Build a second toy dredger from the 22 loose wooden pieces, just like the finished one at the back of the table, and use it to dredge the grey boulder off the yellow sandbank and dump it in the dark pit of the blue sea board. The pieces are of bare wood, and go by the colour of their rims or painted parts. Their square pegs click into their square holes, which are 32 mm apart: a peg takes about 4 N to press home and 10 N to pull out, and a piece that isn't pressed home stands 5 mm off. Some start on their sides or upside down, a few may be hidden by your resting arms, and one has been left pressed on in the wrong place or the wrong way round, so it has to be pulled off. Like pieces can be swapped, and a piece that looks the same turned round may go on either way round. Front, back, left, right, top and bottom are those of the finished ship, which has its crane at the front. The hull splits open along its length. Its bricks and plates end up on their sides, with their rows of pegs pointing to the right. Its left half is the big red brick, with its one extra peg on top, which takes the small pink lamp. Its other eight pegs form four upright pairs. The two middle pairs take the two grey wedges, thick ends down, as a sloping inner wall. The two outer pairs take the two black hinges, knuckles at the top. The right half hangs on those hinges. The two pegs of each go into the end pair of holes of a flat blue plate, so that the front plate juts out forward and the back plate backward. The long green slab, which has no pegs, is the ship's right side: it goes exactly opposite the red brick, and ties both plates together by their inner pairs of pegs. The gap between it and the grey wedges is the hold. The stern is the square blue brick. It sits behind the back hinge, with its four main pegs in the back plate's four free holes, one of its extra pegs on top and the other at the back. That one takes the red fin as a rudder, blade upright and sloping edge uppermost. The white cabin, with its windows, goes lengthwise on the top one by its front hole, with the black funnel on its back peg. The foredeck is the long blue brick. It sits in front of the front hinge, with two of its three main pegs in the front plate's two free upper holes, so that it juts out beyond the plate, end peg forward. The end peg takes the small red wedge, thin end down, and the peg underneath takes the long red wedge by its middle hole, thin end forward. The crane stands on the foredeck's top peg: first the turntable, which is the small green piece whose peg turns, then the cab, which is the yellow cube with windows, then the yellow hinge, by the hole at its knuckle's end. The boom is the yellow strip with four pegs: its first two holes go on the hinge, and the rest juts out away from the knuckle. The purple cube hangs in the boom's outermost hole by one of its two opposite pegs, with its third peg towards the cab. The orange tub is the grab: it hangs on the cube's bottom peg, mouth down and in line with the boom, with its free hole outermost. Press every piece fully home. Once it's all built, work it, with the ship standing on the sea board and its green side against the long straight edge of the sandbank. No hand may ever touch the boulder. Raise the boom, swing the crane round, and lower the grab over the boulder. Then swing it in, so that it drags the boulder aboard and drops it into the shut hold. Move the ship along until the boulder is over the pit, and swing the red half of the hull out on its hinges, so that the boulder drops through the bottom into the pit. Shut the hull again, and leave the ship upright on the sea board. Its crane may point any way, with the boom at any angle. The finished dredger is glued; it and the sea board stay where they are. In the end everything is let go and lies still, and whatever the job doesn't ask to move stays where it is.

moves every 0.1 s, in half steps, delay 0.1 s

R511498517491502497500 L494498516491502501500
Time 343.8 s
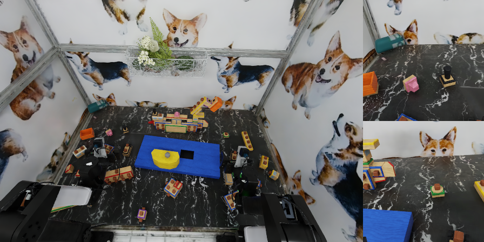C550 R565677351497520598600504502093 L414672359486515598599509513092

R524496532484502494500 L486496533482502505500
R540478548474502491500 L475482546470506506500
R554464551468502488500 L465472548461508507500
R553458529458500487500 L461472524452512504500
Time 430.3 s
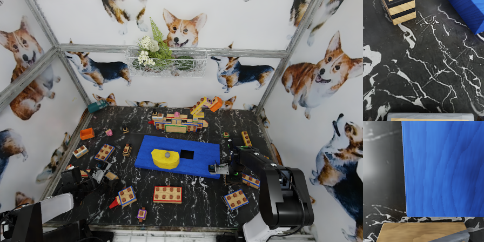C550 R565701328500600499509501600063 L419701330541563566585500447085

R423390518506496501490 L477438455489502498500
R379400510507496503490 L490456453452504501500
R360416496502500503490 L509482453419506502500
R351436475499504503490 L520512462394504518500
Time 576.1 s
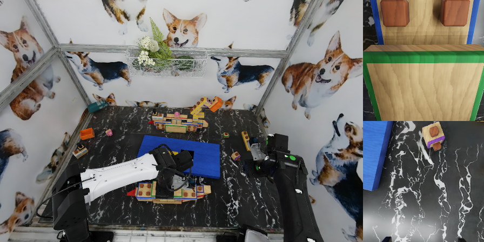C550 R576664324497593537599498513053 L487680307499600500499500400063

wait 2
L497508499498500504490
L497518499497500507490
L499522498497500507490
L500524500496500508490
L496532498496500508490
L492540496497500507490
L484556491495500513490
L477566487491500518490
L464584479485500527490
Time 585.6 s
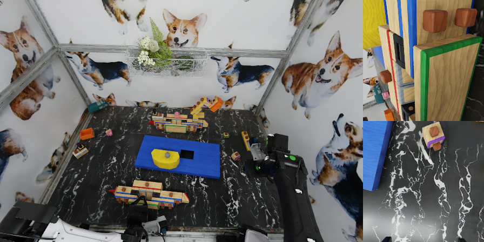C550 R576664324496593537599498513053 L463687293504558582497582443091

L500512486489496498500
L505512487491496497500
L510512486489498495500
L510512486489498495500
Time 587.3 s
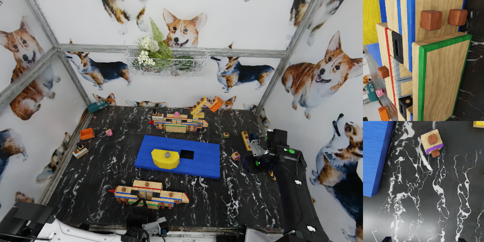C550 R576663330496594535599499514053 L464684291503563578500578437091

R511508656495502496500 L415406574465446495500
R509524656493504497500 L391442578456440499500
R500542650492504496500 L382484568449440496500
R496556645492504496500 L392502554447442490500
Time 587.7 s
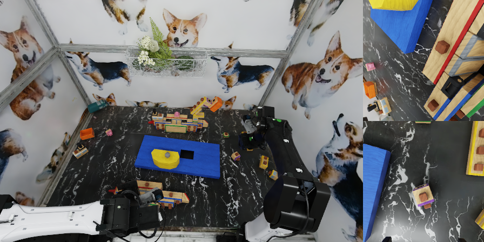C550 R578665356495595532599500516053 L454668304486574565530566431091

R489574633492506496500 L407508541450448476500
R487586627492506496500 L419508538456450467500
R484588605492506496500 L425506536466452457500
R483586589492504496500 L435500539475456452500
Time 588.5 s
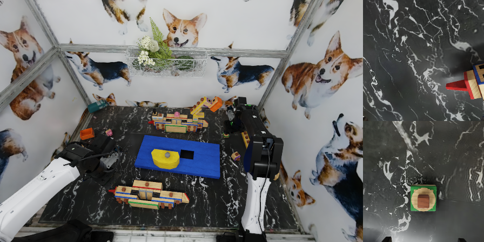C550 R572688390496596526599499516053 L421671319485597521588523457091

R502508503 L435466544525472454500
R504508502 L440462540529478461500
R503508501 L460464534529488471500
R503508501 L470464530528494477500
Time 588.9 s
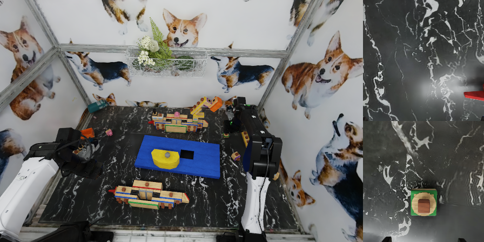C550 R572688391496596527599499515053 L407669323499597525598506481091

R503510501 L491468526523502484500
R502510499 L503472522520506491500
R499508498 L506476520517506496500
L505476518515504497500
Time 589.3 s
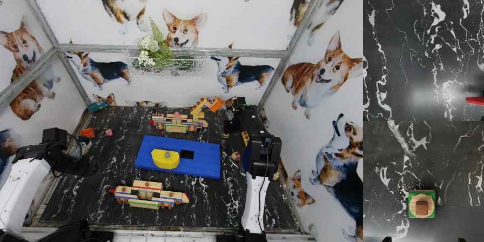C550 R573689391497596527599499515053 L404667324505595530599500485091

L504478517515504497500
L504478517513504498500
L503482515512502499500
L500488510509502499500
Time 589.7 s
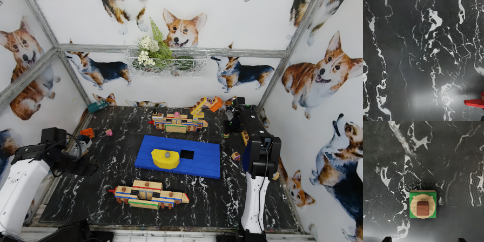C550 R572689391498596526599499515053 L405666326506594533599499483091

L499496506
hold
hold
hold
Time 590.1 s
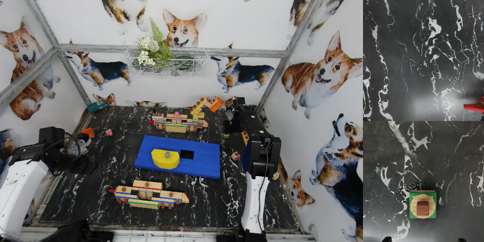C550 R572689391498596526599499515053 L405664327507593536598499482091

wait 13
R499518503
R500536507
R500538507
R500544507
R498538508
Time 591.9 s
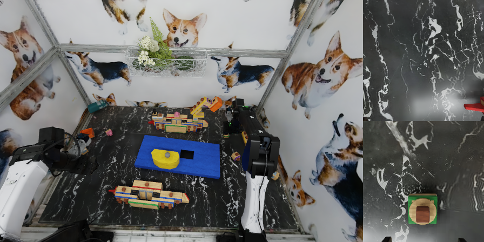C550 R572693391497597525599499515053 L405665327507593536598499483091

R499532513
R498528511
R497522509
R497522507
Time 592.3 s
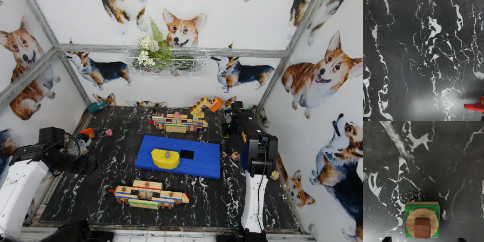C550 R572697392497597525599499515053 L405665327507593536598499483091

R498522508
R497524507
R496526505
R498520504
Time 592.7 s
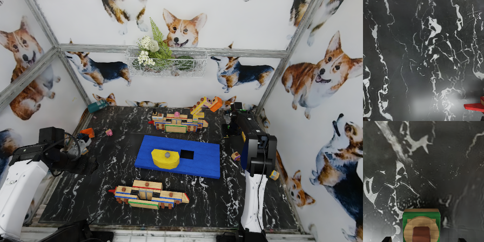C550 R573700393497597526599499515053 L405665327507593536598499483091

R498514504
R497510502
R497508502
R497508502
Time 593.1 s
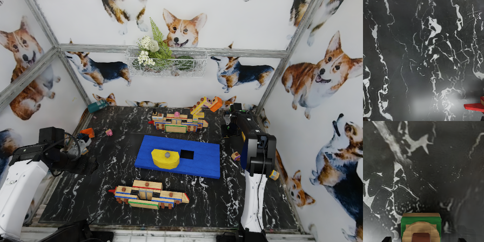C550 R573701393497597526599499515053 L405665327507593536598499483091

R497504502
R497502502
hold
hold
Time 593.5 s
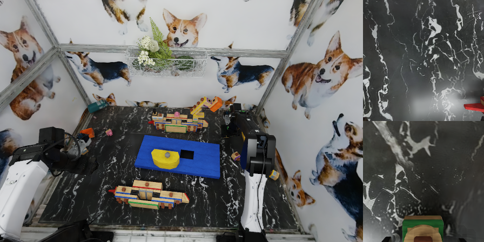C550 R572702394497596526599499515053 L405665327507593536598499483091

hold
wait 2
R502500499499500498460
R502500499499500498460
R500500500498500501465
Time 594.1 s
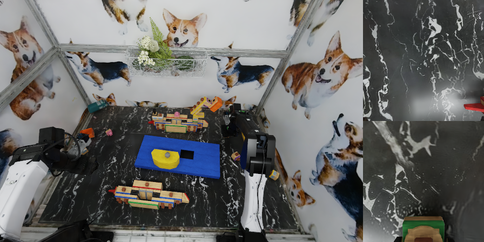C550 R572702394498596526599498515033 L405665327507593536598499483091

R500500500498500501471
R499500498498500501471
R500500500500500500471
R501466497 L486492529497492499492
R504434495 L471484561494484499492
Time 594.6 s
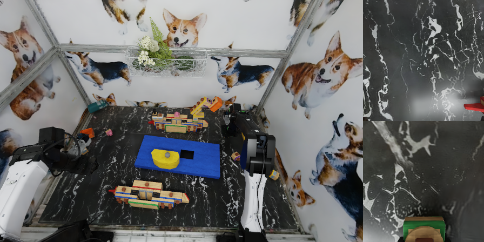C550 R572702393498597526599498515030 L405665327507593536598499483090

R525406469494504494490 L447478608494474499500
R547388444492508488490 L433474637497466499500
R569386403486514483490 L423490646497462499500
R590374379487518477490 L418504647496460501500
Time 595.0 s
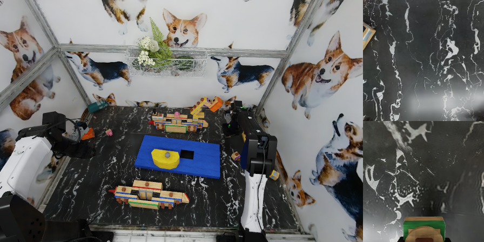C550 R574695389500598520599497513030 L397664343504595531600498494084

R572360367493510476490 L418526640496458501500
R545356366497500473490 L418538635497458502500
R483348393509480477490 L417558624496458501500
R438342419519466482490 L416568619497460502500
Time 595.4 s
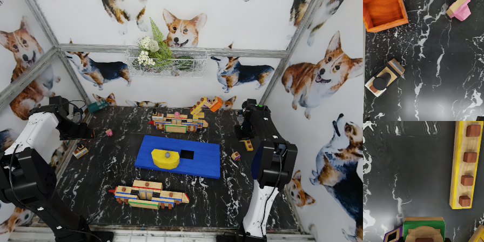C550 R584677370512598514599487507030 L385670367498596527599498513084

R402346443530454487490 L423574600498462501500
R385352452535448491490 L433574584497466502500
R385362452537446494490 L450556558498474501500
R387366451539444498490 L463540545501480502500
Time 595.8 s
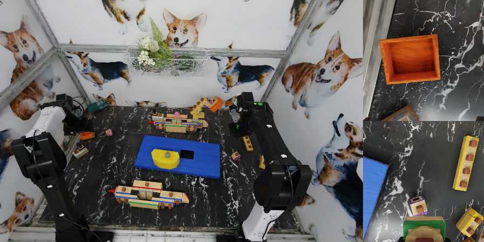C550 R568655362512594531594479527030 L374683383494597524595499530084

R387370443542444501490 L480520521500486500500
R385370440543442503490 L489506512501490502500
R385372430543440507490 L494500509501494502500
R385372426544438509490 L496502508
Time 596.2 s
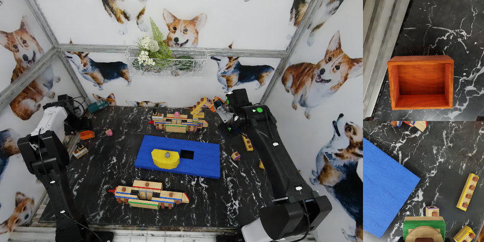C550 R549637354500587550582471549030 L371687386492597523594499535084

R386380413545436513490 L496502508
R386384403545434513490 L496502508
R383404391542430515490 L499502506
R380420386537426516490 L501506502
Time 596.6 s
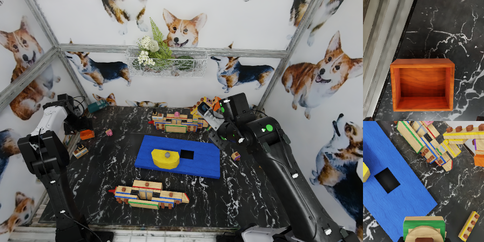C550 R531621340477576561564464568030 L370686387491597524593499537084

R378474394521428513490 L502506499
R374516406508432509490
R386570432491446501490
R399600450482458495490
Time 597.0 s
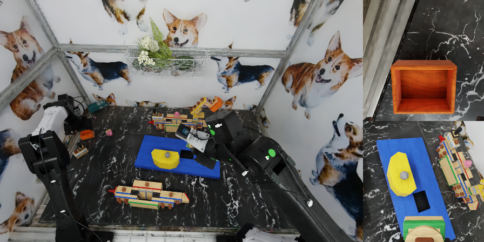C550 R511622322454573551536462586030 L370687387491597524593499537084

R421618469476472490490
R430628475472478487490
R445628472472484487490
R455624465472488487490
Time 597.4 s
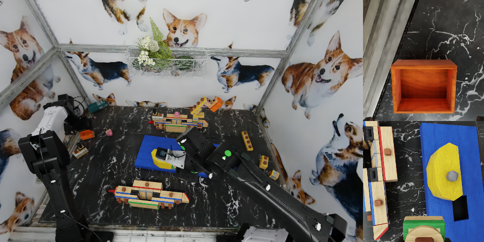C550 R500645316458586529517476596030 L370687387491597524593499537084

R466616457475490488490
R471612454475492488490
R481604455478492488490
R487598456479494490490
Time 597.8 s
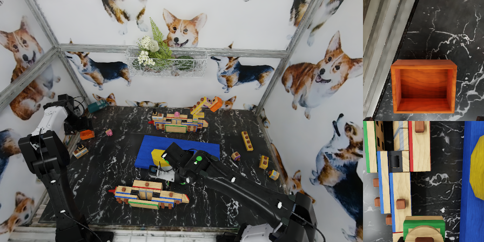C550 R497667309471595512509490599030 L370687387491597524593499537084

R490574468486496497490
R489554481493498504490
R487522495500500510490
R484504498501500512490
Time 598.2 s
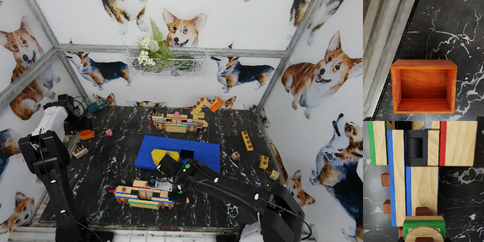C550 R497681304478598503507498600030 L370687387491597524593499537084

R486494500501500512490
R489494498500500510490
R492494496498500508490
R494494494498500508490
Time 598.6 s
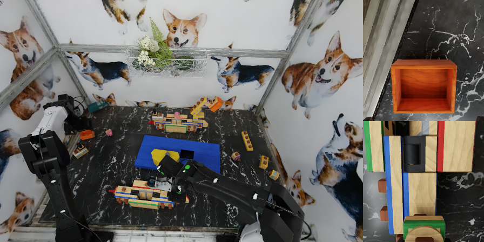C550 R496682304476597504507498600030 L370687387491597524593499537084

R497494495499500506490
R498492497
R497490499
R500490500
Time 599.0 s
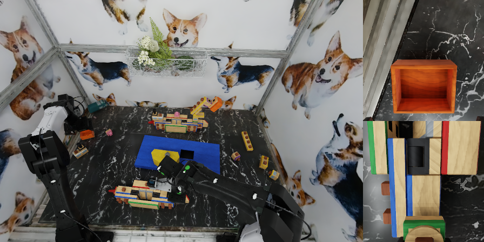C550 R495682304475597503507499600030 L370687387491597524593499537084

R500492500
R500496500
hold
hold
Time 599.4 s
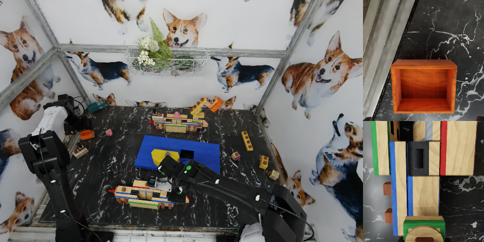C550 R495681304473596503507498600030 L370687387491597523593499537084

hold
R503510501 L498518504
R504516499501498502490 L497536507
R504516499 L497538507
R499506503 L496544508
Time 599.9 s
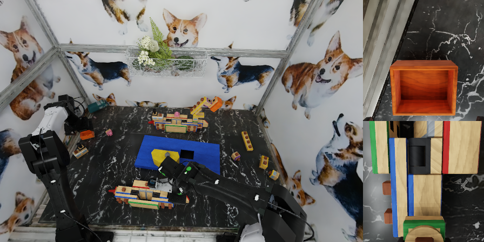C550 R496683303474596503507499600030 L370689387491597523593499537084

R498500504 L495538511
R498500504 L495534513
L496530515
L496526512
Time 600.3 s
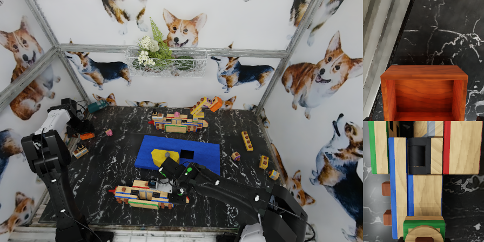C550 R496683303473596504507498600030 L370694387492597522593500537084

L496524512
L497522509
L497524509
L497526509
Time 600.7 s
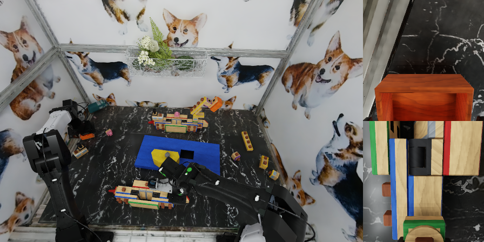C550 R496683303472596504506498600030 L369697388491597523593500537084

L497520507
L499516506
L499510506
L499508506
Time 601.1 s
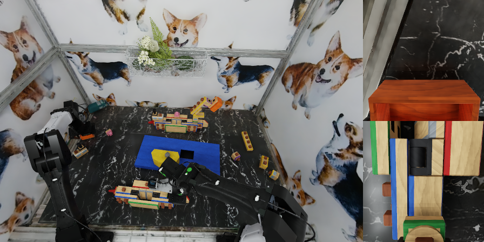C550 R495683303472596504506498600030 L369699388491597523593500537084

L499508506
L498508504
L499508503
L500506500
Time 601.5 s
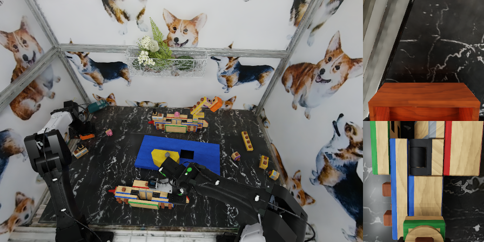C550 R495683303472596504506498600030 L369699389491597523593500537084

hold
hold
hold
hold
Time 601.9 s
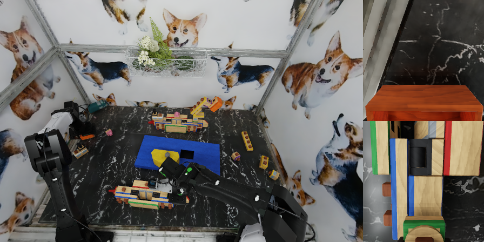C550 R495683303472596504506498600030 L369700389491597523593500537084

L500500500500500500460
R501502502498502501490 L500500500500500500460
L500500500500500500460
L500500500500500500460
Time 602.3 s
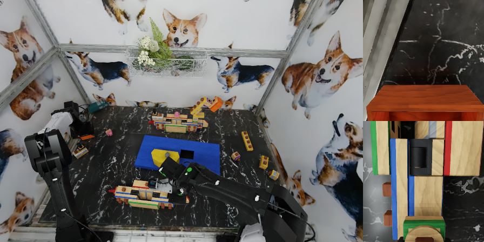C550 R495683303472596503506498600030 L369700389491597523593500537063

L500498500500500500460
L500500500500500500460
hold
hold
R501500502
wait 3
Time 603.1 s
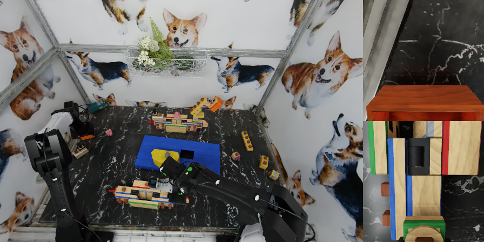C550 R496683304472596503507499600030 L369700389491597523593500537063

hold
R502510499498500497490
R502518499496500493490
R503522498496500493490
R503522498496500493490
R508518497
R513524494
